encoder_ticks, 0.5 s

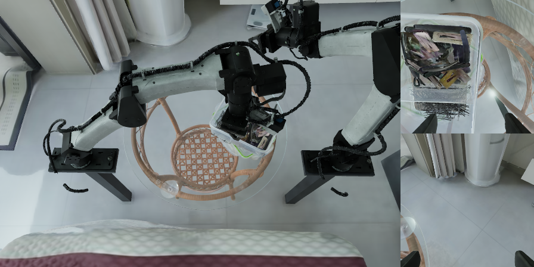R joints 23 97 52 13 -18 -10, 414 -173 130, 64 59 -50, 68 -74 -1, 89. L joints -81 140 146 -89 7 33, 54 -88 134, -9 -14 -99, -91 42 3, 65. Camera -294 8 811, 44 2 -90, 2 -100 -2
2305,3154,2645,2201,1847,1937,89,1123,3644,3709,1041,2122,2419,65

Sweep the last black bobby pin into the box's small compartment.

2305,3154,2645,2201,1847,1937,89,1124,3625,3706,1078,2113,2428,66
